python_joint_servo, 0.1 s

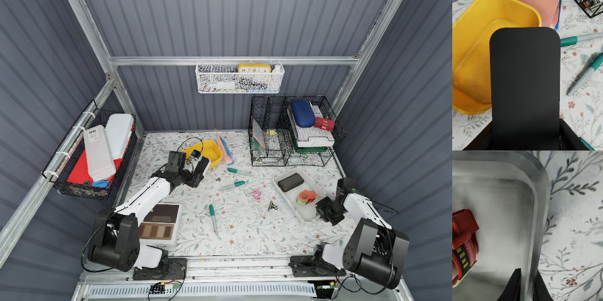R joints -26 73 36 -48 -8 36, 190 -365 45, 14 9 -99, -86 -48 -17, 11. L joints -14 82 52 -22 9 13, 355 183 129, 55 -33 -77, -50 -87 1, 59. Camera -123 55 895, 63 -1 -78, -2 -100 0
right.servo_j([-0.451, 1.269, 0.636, -0.844, -0.144, 0.621])
right.gripper.move(0.011)
left.servo_j([-0.249, 1.425, 0.914, -0.391, 0.161, 0.235])
left.gripper.move(0.059)

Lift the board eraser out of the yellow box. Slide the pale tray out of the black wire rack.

right.servo_j([-0.425, 1.254, 0.623, -0.828, -0.159, 0.585])
right.gripper.move(0.000)
left.gripper.move(0.018)
